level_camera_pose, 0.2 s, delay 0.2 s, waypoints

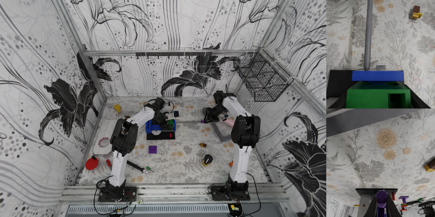R 293 794 550, -38 92 -2, 3 -1 -100, 16. L 48 799 524, 62 79 2, 3 1 -100, 66. Camera 895, 0 77 64, 100 1 0
R573698387462592498503499400016 L512700381562579502503501400066

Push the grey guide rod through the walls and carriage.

R571698387463593499501500400000 L512699381561579502503500400025
